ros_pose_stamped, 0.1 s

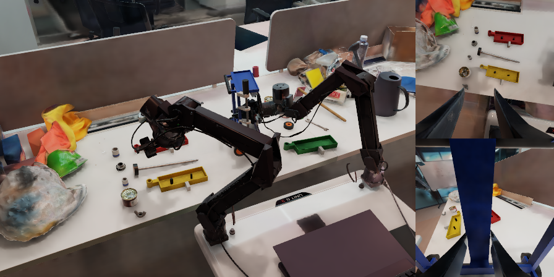R 380 51 161, 33 94 -12, 93 -35 -15, 36. L 207 400 228, 56 10 -82, 18 -98 0, 51. Camera -663 619 930, 73 -32 -60, -40 -92 0
right_pose: {position: {x: 0.3795, y: 0.0513, z: 0.1605}, orientation: {x: -0.641, y: -0.384, z: -0.514, w: 0.422}}
right_gripper: {position: 0.0359}
left_pose: {position: {x: 0.2068, y: 0.3999, z: 0.2276}, orientation: {x: -0.950, y: -0.084, z: -0.299, w: 0.024}}
left_gripper: {position: 0.0505}

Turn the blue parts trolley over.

right_pose: {position: {x: 0.3724, y: 0.0508, z: 0.1848}, orientation: {x: -0.700, y: -0.351, z: -0.484, w: 0.390}}
right_gripper: {position: 0.0199}
left_pose: {position: {x: 0.2069, y: 0.4000, z: 0.2275}, orientation: {x: -0.950, y: -0.085, z: -0.299, w: 0.024}}
left_gripper: {position: 0.0515}
